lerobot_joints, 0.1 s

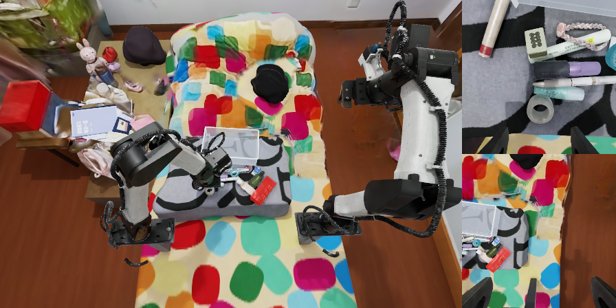R joints -12 77 98 -84 -6 -12, 273 -352 474, 47 1 -88, 1 -100 0, 94. L joints -52 111 42 -13 -10 -52, 202 100 87, 21 0 -98, 1 -100 0, 58. Camera -174 21 996, 48 -2 -88, -4 -100 0
{"right_j1.pos": -12.3, "right_j2.pos": 76.7, "right_j3.pos": 98.1, "right_j4.pos": -84.1, "right_j5.pos": -6.2, "right_j6.pos": -11.7, "right_grip.pos": 100, "left_j1.pos": -51.9, "left_j2.pos": 111.0, "left_j3.pos": 41.9, "left_j4.pos": -13.2, "left_j5.pos": -9.7, "left_j6.pos": -51.8, "left_grip.pos": 62}

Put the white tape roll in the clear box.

{"right_j1.pos": -12.3, "right_j2.pos": 76.7, "right_j3.pos": 98.1, "right_j4.pos": -84.1, "right_j5.pos": -6.2, "right_j6.pos": -11.7, "right_grip.pos": 100, "left_j1.pos": -51.9, "left_j2.pos": 113.8, "left_j3.pos": 41.2, "left_j4.pos": -10.8, "left_j5.pos": -9.3, "left_j6.pos": -52.0, "left_grip.pos": 61}
